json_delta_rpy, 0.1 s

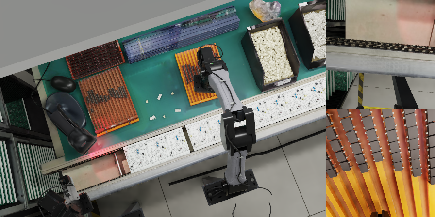R 405 -271 36, -1 1 -100, -29 -96 -1, 5. L 142 320 104, 16 2 -99, 10 -100 0, 30. Camera 149 -5 1337, 18 -6 -98, -33 -94 0

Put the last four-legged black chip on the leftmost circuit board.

{"right": {"position": {"x": -8.8, "y": 10.6, "z": 2.5}, "rotation": {"roll": 0.1, "pitch": -0.1, "yaw": 0.6}, "grip": 0.00}, "left": {"grip": 0.33}}
